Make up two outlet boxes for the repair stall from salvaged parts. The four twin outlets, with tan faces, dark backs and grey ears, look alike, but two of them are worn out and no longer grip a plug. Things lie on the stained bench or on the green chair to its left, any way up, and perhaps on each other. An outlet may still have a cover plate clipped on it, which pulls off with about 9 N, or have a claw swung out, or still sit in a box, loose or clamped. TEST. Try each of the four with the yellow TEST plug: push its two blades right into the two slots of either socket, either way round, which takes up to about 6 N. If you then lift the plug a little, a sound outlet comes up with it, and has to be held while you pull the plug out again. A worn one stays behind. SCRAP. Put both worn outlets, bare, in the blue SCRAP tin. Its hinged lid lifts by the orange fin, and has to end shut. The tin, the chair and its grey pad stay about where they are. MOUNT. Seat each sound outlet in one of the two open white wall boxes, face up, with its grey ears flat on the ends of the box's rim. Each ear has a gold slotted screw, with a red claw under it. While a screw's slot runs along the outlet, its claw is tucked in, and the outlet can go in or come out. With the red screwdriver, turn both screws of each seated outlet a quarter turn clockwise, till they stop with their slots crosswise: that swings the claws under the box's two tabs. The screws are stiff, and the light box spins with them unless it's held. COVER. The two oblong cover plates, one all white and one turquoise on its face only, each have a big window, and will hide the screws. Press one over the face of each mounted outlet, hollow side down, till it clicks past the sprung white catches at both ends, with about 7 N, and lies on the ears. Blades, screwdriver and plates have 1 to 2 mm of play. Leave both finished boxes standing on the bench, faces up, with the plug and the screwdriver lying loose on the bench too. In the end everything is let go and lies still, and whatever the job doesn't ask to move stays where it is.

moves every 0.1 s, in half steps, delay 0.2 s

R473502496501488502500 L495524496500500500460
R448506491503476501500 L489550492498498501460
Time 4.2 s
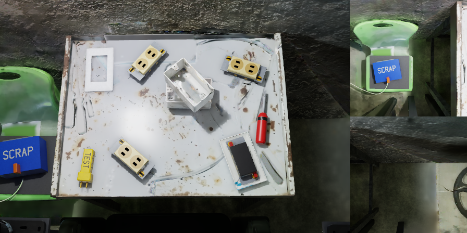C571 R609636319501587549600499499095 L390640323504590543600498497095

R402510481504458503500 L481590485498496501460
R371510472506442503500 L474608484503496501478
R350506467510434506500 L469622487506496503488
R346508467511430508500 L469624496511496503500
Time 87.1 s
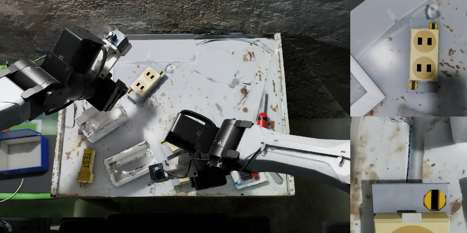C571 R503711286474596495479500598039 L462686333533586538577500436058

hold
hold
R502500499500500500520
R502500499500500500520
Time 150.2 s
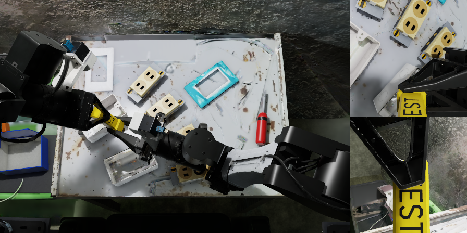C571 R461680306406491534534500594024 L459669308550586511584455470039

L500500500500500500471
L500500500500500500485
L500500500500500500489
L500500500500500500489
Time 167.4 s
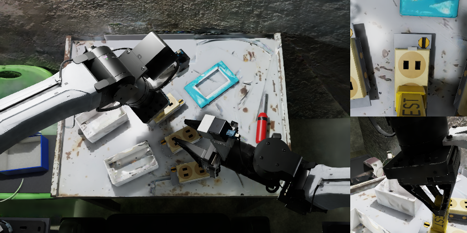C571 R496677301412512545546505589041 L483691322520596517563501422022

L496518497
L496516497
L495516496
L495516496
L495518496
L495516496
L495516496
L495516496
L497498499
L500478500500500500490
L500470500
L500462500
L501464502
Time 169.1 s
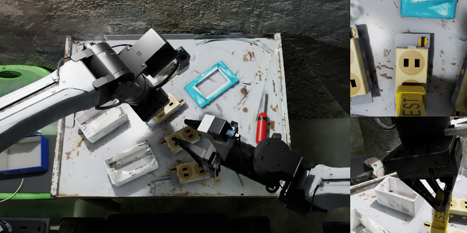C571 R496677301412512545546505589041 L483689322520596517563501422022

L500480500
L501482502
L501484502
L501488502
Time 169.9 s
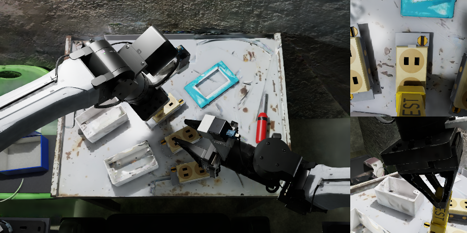C571 R496677301412512545546505589041 L483687322520597517563501422022

L501494502
L501494502
L503494501
L501494502
L501494502
L501496502
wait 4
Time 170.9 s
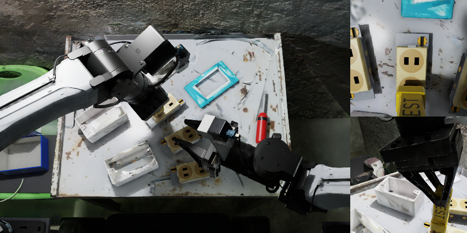C571 R496677301412512545546505589041 L483686322521596517563501422022

R531494500495504494500 L503484494
R561488500488510486500 L503466489500502500490
R603478499482516478500 L522452459498512501490
R625466503477520473500 L538444431498520501490
R635484500471522465500 L546470406496526505490
R635516496465522458500 L544500398495528507490
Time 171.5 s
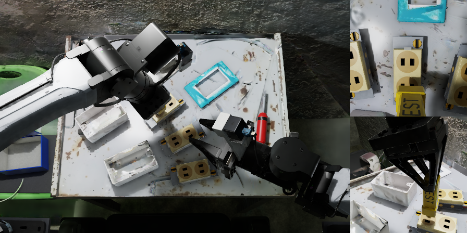C571 R508669301415517549551506586041 L487680319523596518559501419022

R613548489463516454500 L525524422493520508490
R593554488465512458500 L514534448495512507490
R555544489473506469500 L497538477495506507490
R528526490483502480500 L491536496497500506490
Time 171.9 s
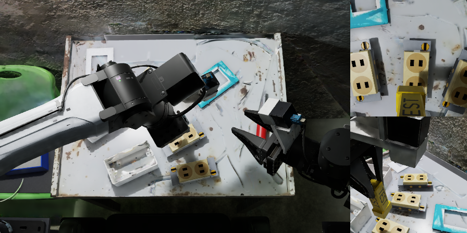C571 R527667302424534556561507579041 L495679305525596514547500412022

R511510490490498489500 L492528502
R503494494495498496500 L495522503
R498484496 L492520502
R497478499 L492520502
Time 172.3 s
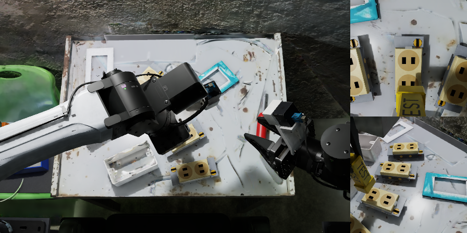C571 R531673301429545554563507577041 L495681304524596513546500411022

R497478499 L491520500498500505490
R499486498 L491520500497500506490
R502494499 L491518500498500505490
L494514501
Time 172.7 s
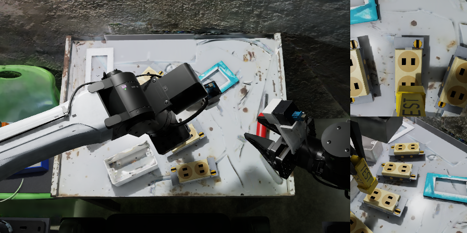C571 R530670301428544554562508578041 L495682304524596513546500411022

L494514501
L496508502
L499506503
L500506500
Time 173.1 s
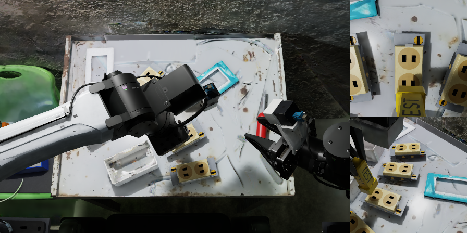C571 R530670300428545553562508578041 L494682304523596512547500412022

L500506500
L500506500
L500506500
L500506500
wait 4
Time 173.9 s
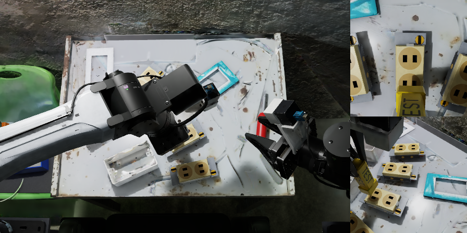C571 R530670301428544553562508578041 L494683304522597512546500411022

L501504502
L501506502
L502510504
L500512504
L499514503
L501514502
L501508502
L504502503
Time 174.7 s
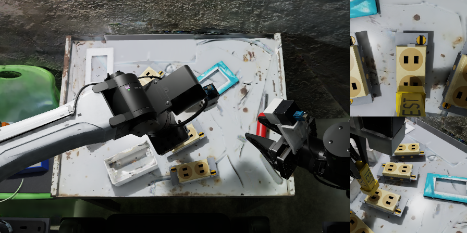C571 R530670301428544553562508578041 L494686304522597512546500411022

hold
hold
hold
L501504502
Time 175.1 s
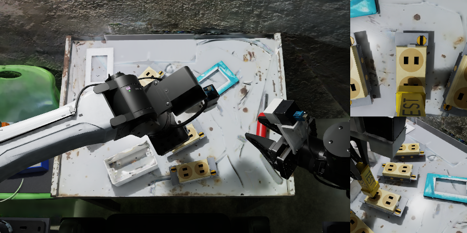C571 R530670301428544553562508578041 L494686305522597512546500411022

L501508502
L500512500
L500514500
L500516500
L500516500
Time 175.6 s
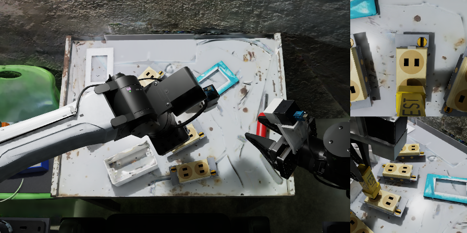C571 R530670301428544553562508578041 L494687305522597512546500411022

L500520500
L500522500
L500524500
L500524500
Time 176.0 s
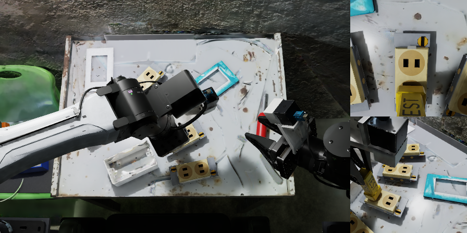C571 R530670301428544553562508578041 L494690305522597512546500411022

L500520500
L500516500
L497516499
L497516499
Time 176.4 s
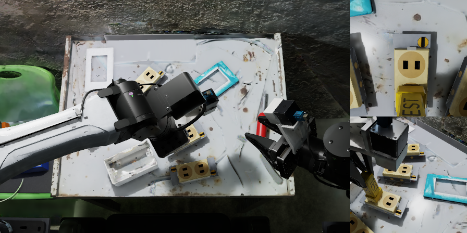C571 R530670301428544553562508578041 L494691305523596512546500411022

L497516499
L497516499
L497516499
L497516499
L497516499
L496516497
L497516499
L497516499
L497516499
L497498499
L500478500
L500470500
L500462500
L500466500
L501472502
L503478501
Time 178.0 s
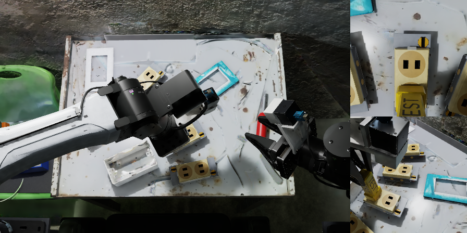C571 R530670301428544553562508578041 L494689305522597512546500411022

L504478503
L506478503
L506478503503500494490
L506480503503500494490
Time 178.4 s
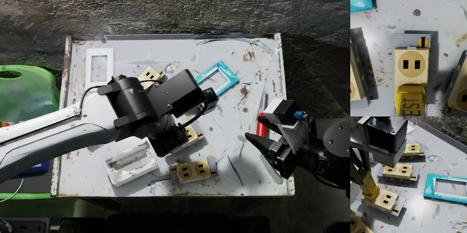C571 R530670301428544553562508578041 L493689304521597511546500411022

L504484503
L504484503
L504484503
L504486503
L504486503
L504486503
L504488503
L503492501
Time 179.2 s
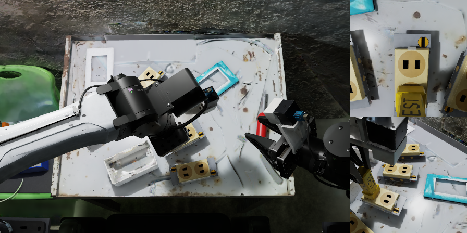C571 R530670301428544553562508578041 L494687304522597512546500411022

hold
hold
hold
hold
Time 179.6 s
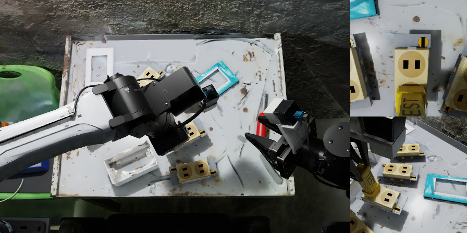C571 R530670301428544553562508578041 L494686305524596512546500411022

L500474500
L500448500
L485422501
L466418500
L419450499495496507490
L385480503493494508490
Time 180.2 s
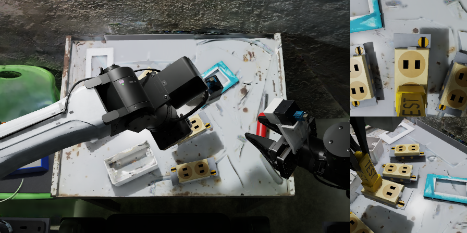C571 R530670301428544553562508578041 L495675307528595515547500411022

L365508504492494511490
L365526504490496512490
L382534502491500509490
L394534500492502506490
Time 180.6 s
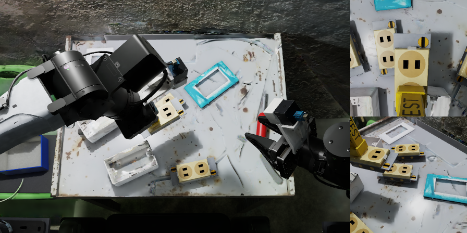C571 R530670301428544553562508578041 L476669310525595517552502415022

L404528502493502504490
L412524505
L420522506496502500490
L422526502494504501490
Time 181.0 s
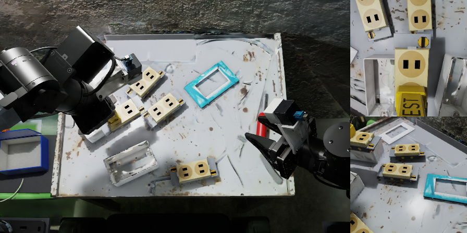C571 R530670301428544553562508578041 L458671313523596517555502417022

L436526497494504501490
L446524496493506499490
L473522491493506499490
L492522488493508499490
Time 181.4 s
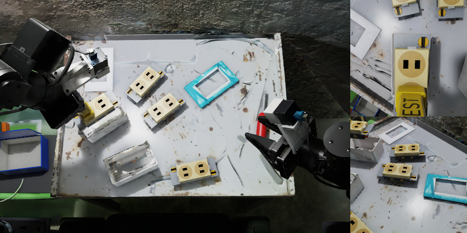C571 R530670301428544553562508578041 L445672315522596519557503418022

L503522485491508500490
L505522484491506500490
L503522485491504500490
L503522485491502500490
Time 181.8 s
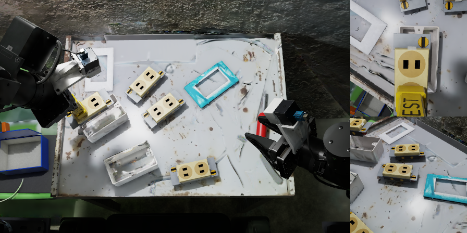C571 R530670301428544553562508578041 L444672316523596519556503417022

L503518487491502500490
L503512492494502501490
L504508495
L503508496
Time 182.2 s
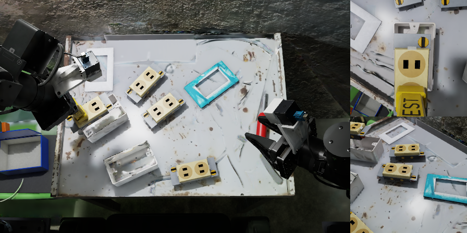C571 R530670301428544553562508578041 L444674314523596516555501417022

L499508498
L497506499
L499506498
hold
hold
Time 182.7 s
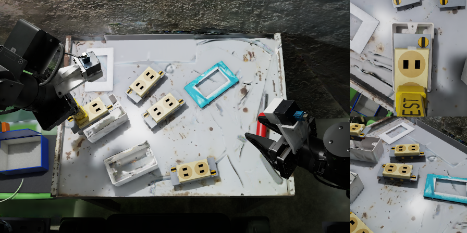C571 R530670301428544553562508578041 L444675314523596515555500417022

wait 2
L514508506
L531514511501500497490
L528516515
L517510520504498495490
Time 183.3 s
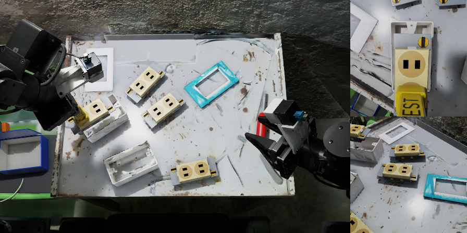C571 R530670301428544553562508578041 L445676314522597513554499416022

L507502519507496496490
L505502513505496497490
L505502509
L502500508
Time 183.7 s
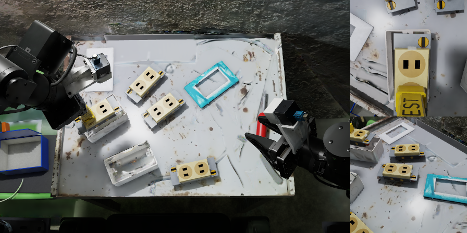C571 R530670301428544553562508578041 L447678315523596514554499416022

L502500508
L502500508
L501500506
L500500504
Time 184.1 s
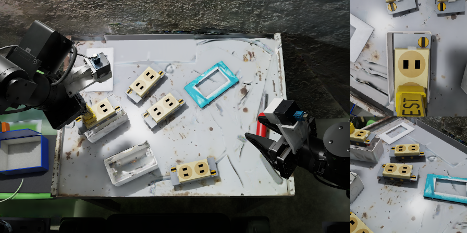C571 R530670301428544553562508578041 L447678316523596514554499416022

hold
hold
hold
hold
